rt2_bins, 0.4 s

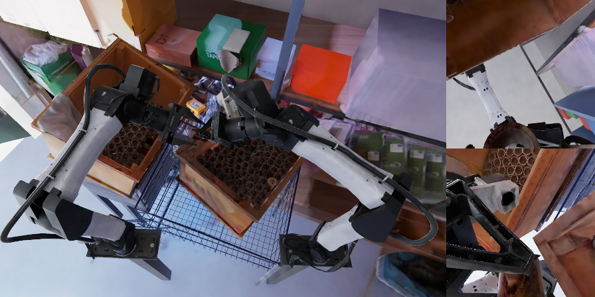R 217 54 1163, 23 78 -59, 24 -63 -74, 30. L 226 78 1157, -1 -88 -48, 83 -27 49, 54. Camera -179 0 1715, 54 1 -84, 4 -100 1

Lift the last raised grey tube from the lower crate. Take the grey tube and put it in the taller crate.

0 128 128 128 128 128 128 255 128 128 128 128 128 128 102
